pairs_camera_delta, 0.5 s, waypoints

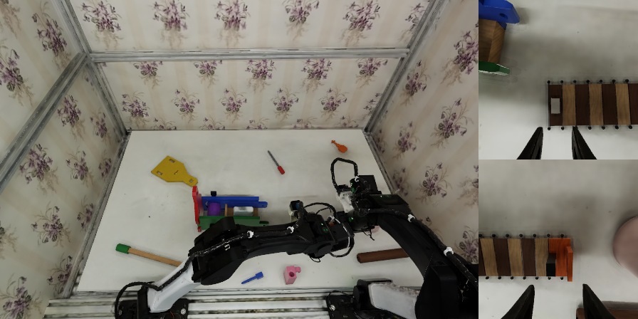R 345 220 861, -5 44 90, 99 -12 11, 48. L 178 251 841, -8 17 98, 99 -12 10, 29. Camera 875, 0 -64 -77

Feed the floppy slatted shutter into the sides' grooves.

R: position x=-1 y=+20 z=+42 rotation rx=+0.8 ry=+0.3 rz=+0.2 grip=+1 | L: position x=-4 y=+17 z=+49 rotation rx=+0.1 ry=-0.2 rz=-0.1 grip=-1
